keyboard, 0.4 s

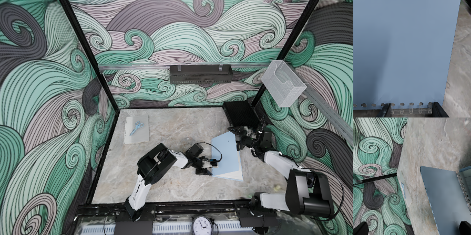R 319 729 472, -65 39 65, 24 92 -31, 93. L 201 875 315, 79 59 -16, -18 -2 -98, 42. Camera 889, 0 76 64, 100 1 0

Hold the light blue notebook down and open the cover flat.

R> a14 r8 w2 L> x42
